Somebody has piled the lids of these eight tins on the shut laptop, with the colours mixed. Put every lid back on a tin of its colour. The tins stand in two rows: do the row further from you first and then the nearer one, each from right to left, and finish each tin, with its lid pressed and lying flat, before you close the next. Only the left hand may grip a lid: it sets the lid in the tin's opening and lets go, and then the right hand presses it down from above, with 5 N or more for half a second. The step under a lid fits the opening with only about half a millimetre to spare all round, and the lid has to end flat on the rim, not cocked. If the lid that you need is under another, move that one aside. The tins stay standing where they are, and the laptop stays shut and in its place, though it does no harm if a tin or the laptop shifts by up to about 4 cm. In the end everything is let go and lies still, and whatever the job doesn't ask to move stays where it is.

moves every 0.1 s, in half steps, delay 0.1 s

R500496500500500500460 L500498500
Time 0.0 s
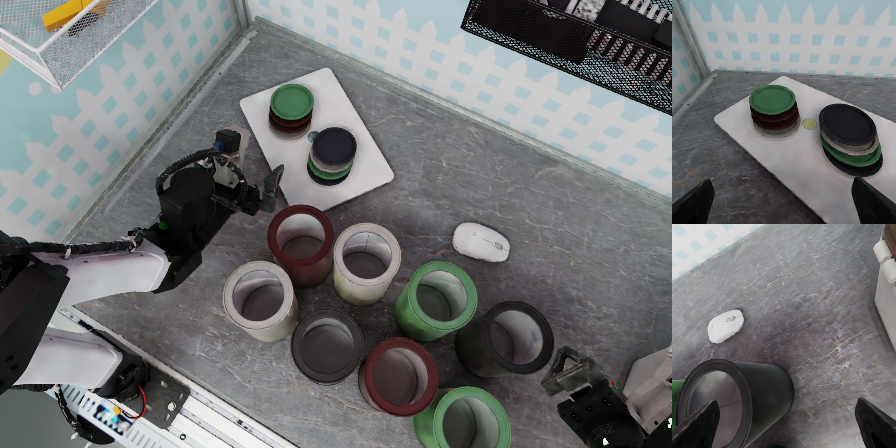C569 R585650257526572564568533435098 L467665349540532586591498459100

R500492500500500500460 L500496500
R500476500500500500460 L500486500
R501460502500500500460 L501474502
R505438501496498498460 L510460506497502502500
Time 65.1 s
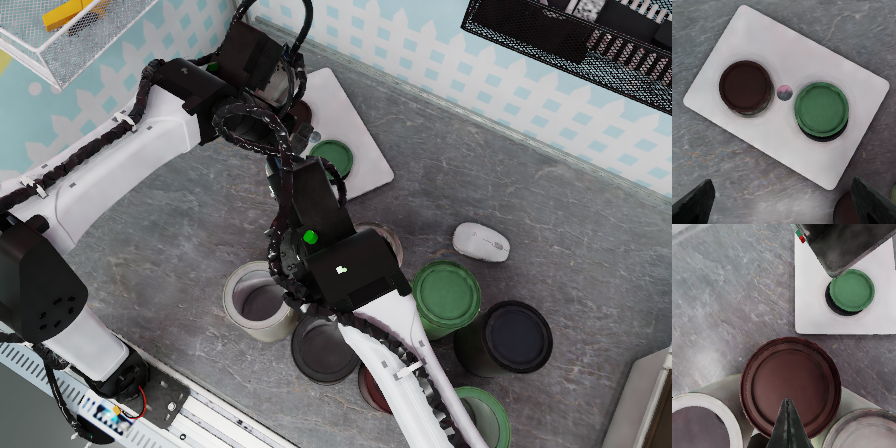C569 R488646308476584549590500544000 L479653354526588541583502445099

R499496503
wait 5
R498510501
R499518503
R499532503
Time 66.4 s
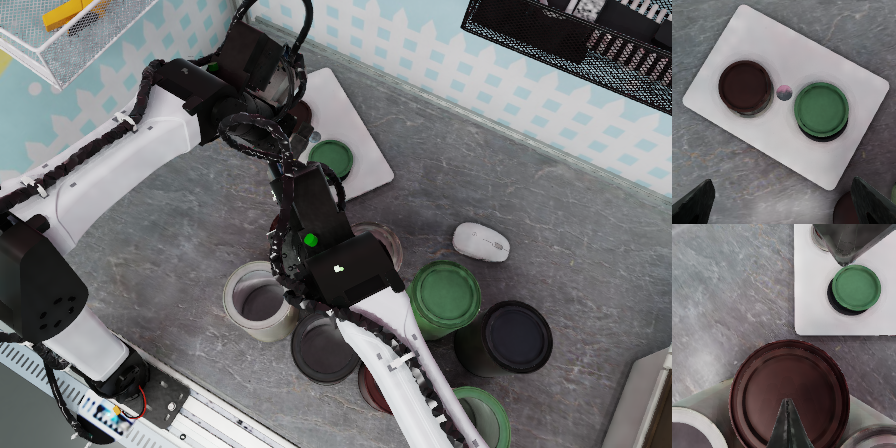C569 R487652309476584549590500544000 L479653354526588541583501445099

R506540487494502497500
R517570465480500489500
R527604443464500482500
R541634416448500474500
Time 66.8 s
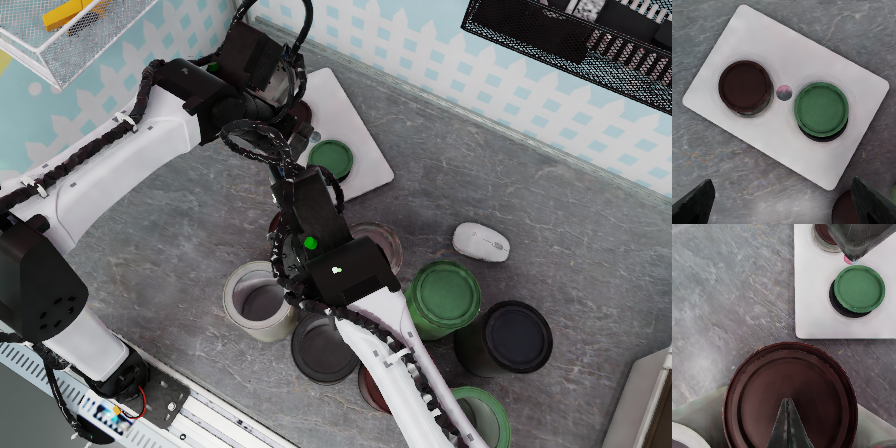C569 R487654311475583551590500544000 L479653354526588541583501445099

R552664394434500466500
R549660398435500468500
R549660398435500468500
R549658398435500468500
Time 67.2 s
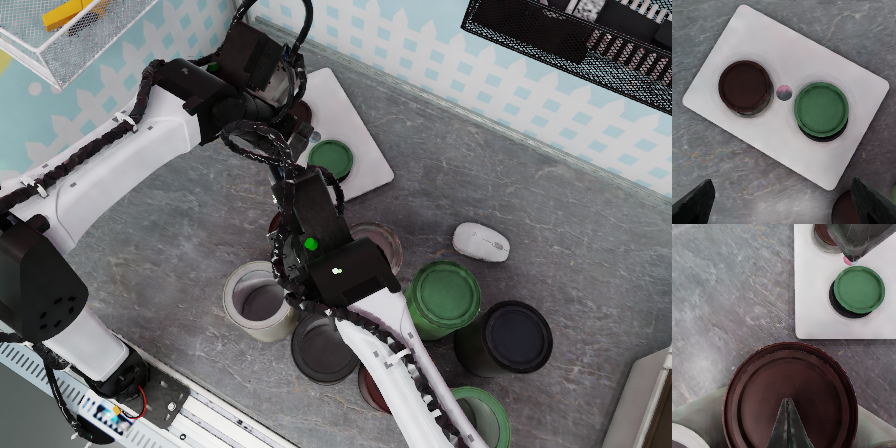C569 R487654311475582551590500544000 L479653354526588541583501445099

R549658398435500468500
R549658398435500468500
R549658398435500468500
R537624421451500475500
R525590444465500483500
R517556462478500490500
R510524481490500494500
R510528478490500494500
R512530477487500494500
R511530475487500494500
R511530475487500494500
R511530475487500494500
R512530477487500494500
R512530477487500494500
R512530477487500494500
R510528478487500494500
R510526481490500494500
R510526481489500493500
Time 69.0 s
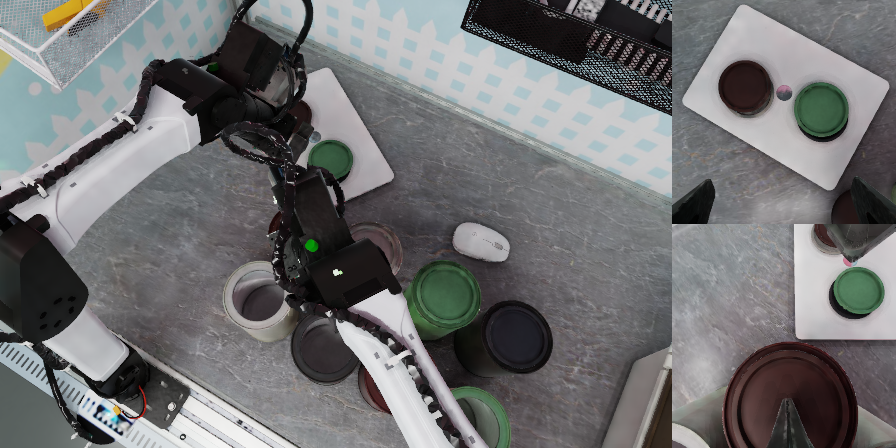C569 R487654311475582552590500544000 L479653354526588541583501445099

R510526481489500493500
R508524482489500493500
R508524482490500494500
R509524483489500493500
R509524483489500493500
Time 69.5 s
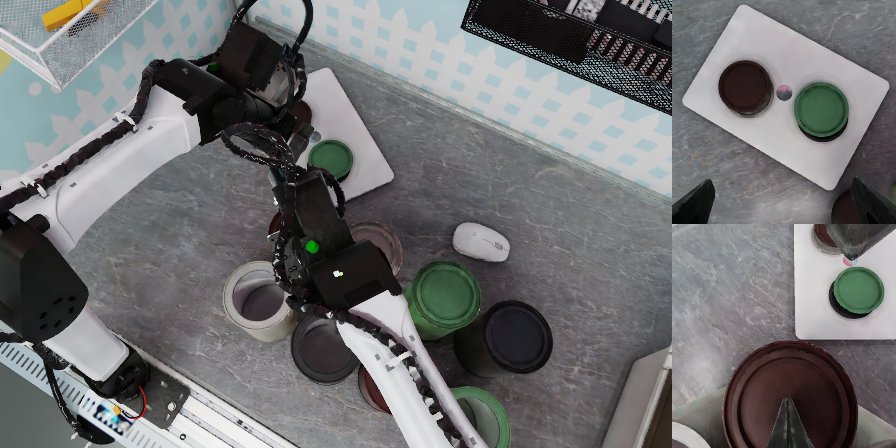C569 R487654310475582552590500544000 L479653354526588541583501445099

R509524483490500494500
R507524484490500494500
R507524484490500494500
R507524484490500494500
R507524484490500494500
R507524484490500494500
R504504491494500497500
R502486496499500498500
R502482496
R501478497
R498460501
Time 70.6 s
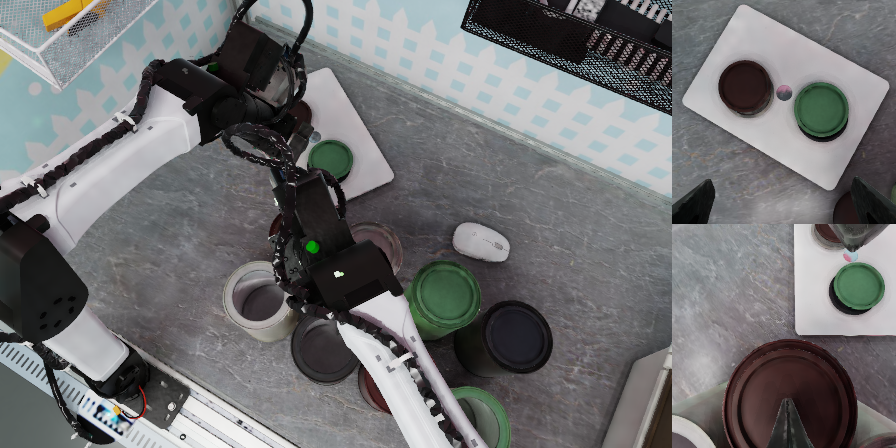C569 R487654309476583550590500544000 L479653354526588541583501445099

R499444505 L503500501
R504426502506504503500 L511506503
R507406505513508506500 L522512506500502500500
R530400487516518507500 L543526510502506499500
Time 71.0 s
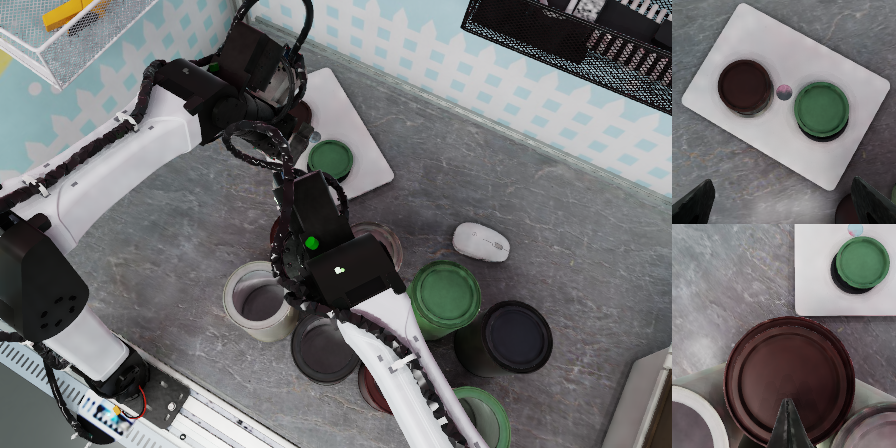C569 R490653304480588542590500543000 L479654354525588540583501445099

R550396471520526507500 L558534517503508498500
R577396446523536508500 L575542521505512497500
R594394434526544508500 L585546527507512496500
R598398434528548509500 L585540532510512494500
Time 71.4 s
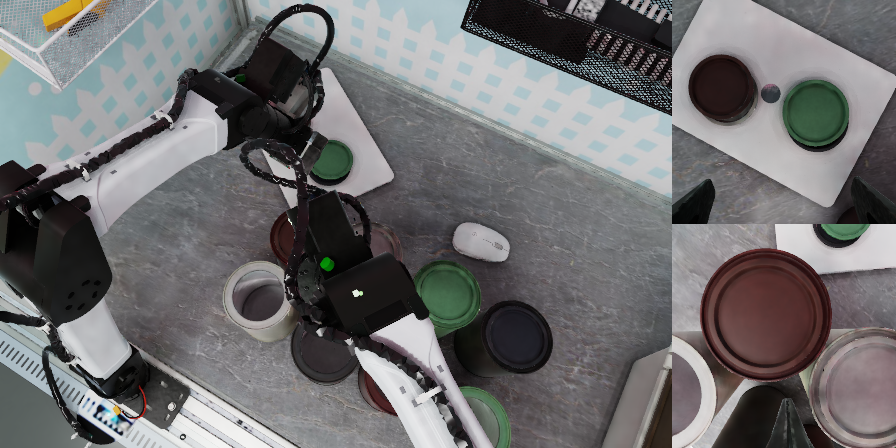C569 R500651292489592537594498533000 L485664354525590536581501441099

R597408437528552509500 L585534534511510491500
R599424436526552508500 L571522531511508491500
R601432435524552509500 L561512529511506491500
R602434432523552508500 L545502522511504491500
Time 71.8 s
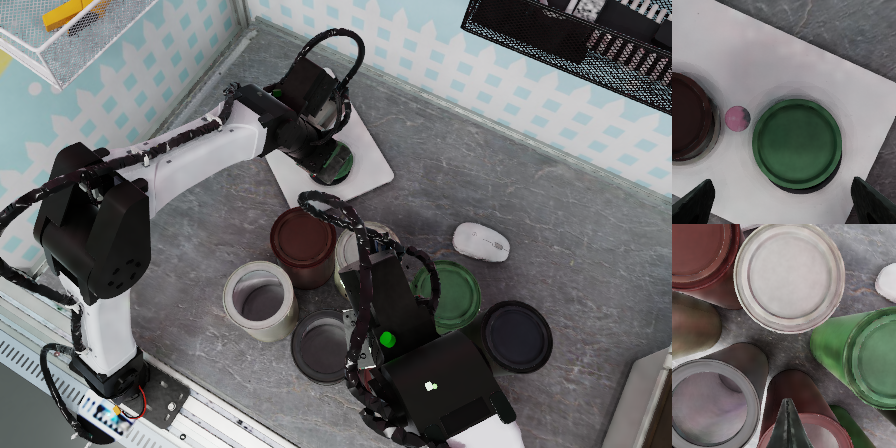C569 R520646272502593537600495507000 L495675357526590534578501437099

R602434429523552508500 L534494519509504492500
R601438428520550507500 L527488514510502494500
R604444424520550507500 L521488513509502495500
R604450424517550506500 L519488510507502496500
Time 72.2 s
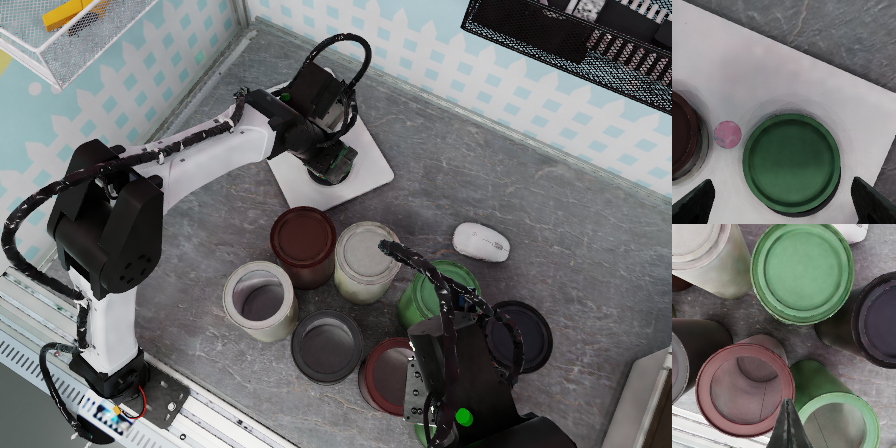C569 R536644257510594534599495484000 L497677358528589536577501437099

R604454419516548504500 L518490508505502497500
R604456419516548504500 L516490507505502497500
R604458417515546503500 L516490507505502497500
R601460416515544503500 L516486507505502497500
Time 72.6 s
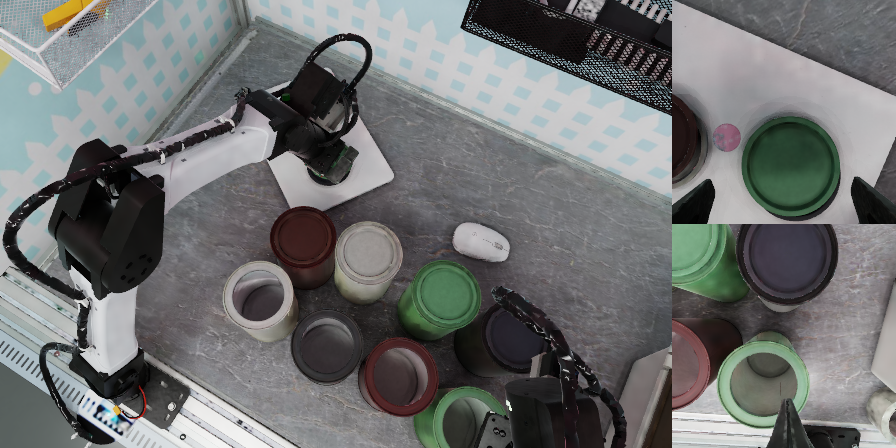C569 R554642240518595527590494458000 L498677359528589536577501437099

R599464415515538503500 L513488506505502497500
R592468424515530503500 L510490506
R585468432514524501500 L505494504
R567468456515510498500 L502496503
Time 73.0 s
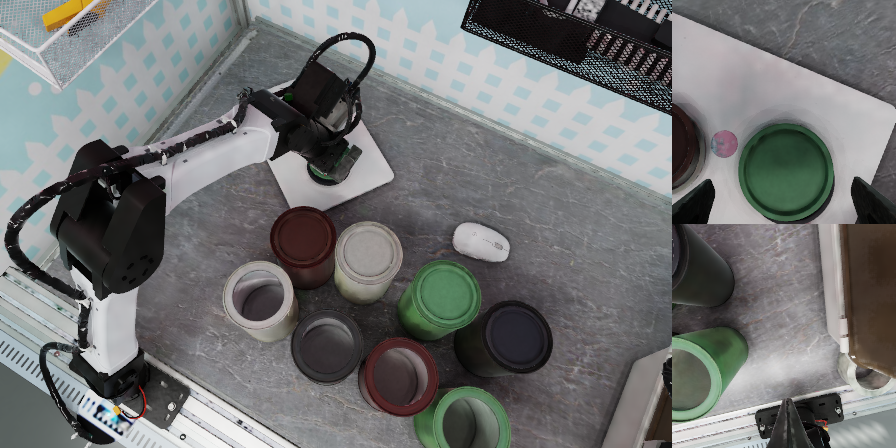C569 R572640220522596517572496431000 L500676359530588537577501436099

R557468474517502493500
R539466500519490489500
R532464516520488486500
R525462527519486482500
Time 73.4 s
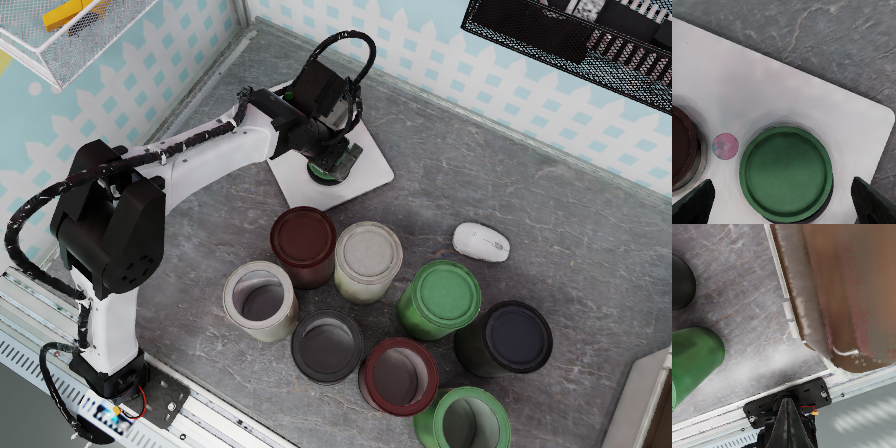C569 R578641210518598512564498423000 L500675359530588538577501436099

R523462533521488481500
R525460532523492480500
R525460532523494480500
R527460531522494478500
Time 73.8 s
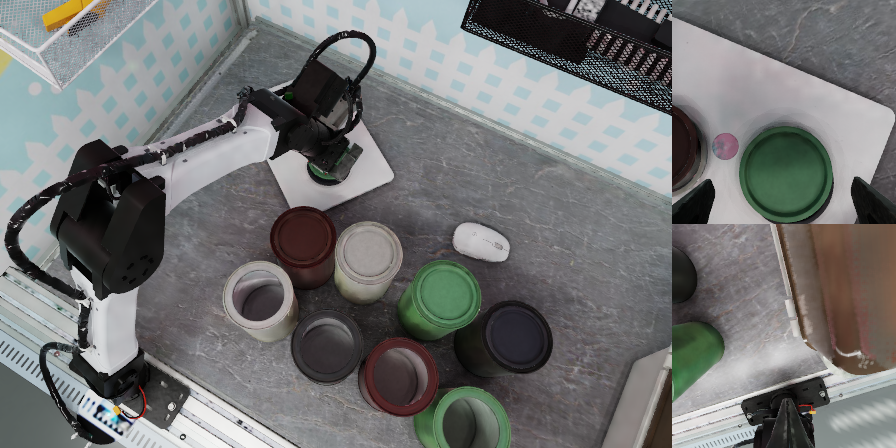C569 R578641210516598513567499426000 L500675359530588538577501436099

R527462531520496479500
R524468525518496483500
R518482519512498489500
R512492514506498494500
